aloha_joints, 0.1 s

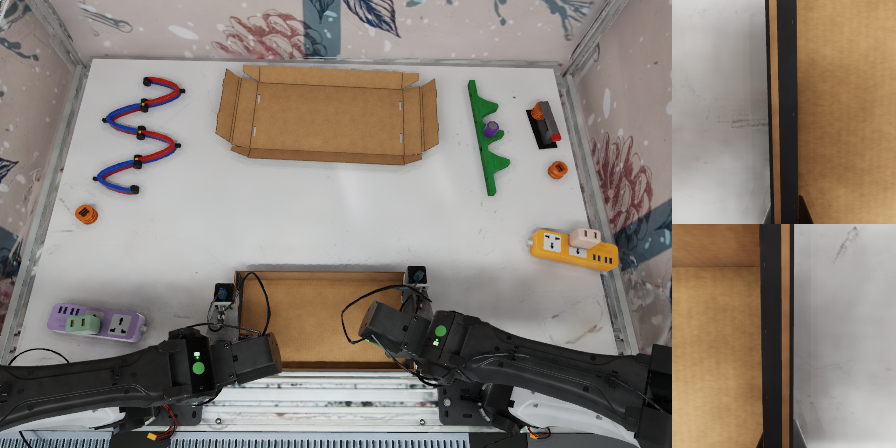R joints 66 70 32 -42 19 63, 126 -153 29, 33 0 -94, 0 -100 0, 8. L joints -75 66 28 -45 -20 -74, 97 155 29, 35 -2 -94, -1 -100 1, 8. Camera -12 -4 847, 38 -2 -92, 0 -100 2
[-1.307, 1.150, 0.491, -0.792, -0.348, -1.288, 0.09, 1.146, 1.225, 0.551, -0.734, 0.323, 1.106, 0.09]

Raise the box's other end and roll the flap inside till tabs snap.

[-1.325, 1.150, 0.494, -0.822, -0.347, -1.320, 0.01, 1.148, 1.235, 0.551, -0.730, 0.334, 1.109, 0.02]
